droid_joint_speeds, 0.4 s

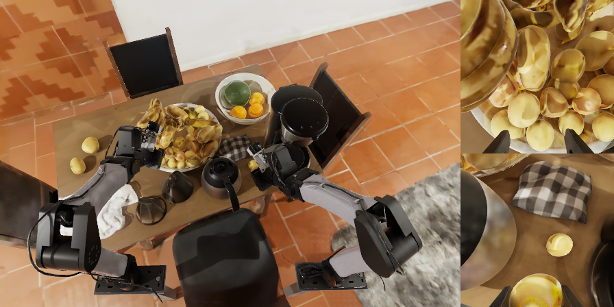R joints 32 86 47 -10 -2 -3, 323 -95 85, 52 39 -76, 58 -82 -2, 43. L joints -5 87 52 -13 8 13, 398 254 106, 64 -19 -75, -34 -94 -6, 51. Camera -103 4 934, 51 -1 -86, -2 -100 0

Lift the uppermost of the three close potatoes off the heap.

[0.01, 0.04, 0.02, -0.03, 0.03, 0.01, 1.00, 0.01, 0.01, -0.05, 0.08, -0.01, 0.02, 0.44]
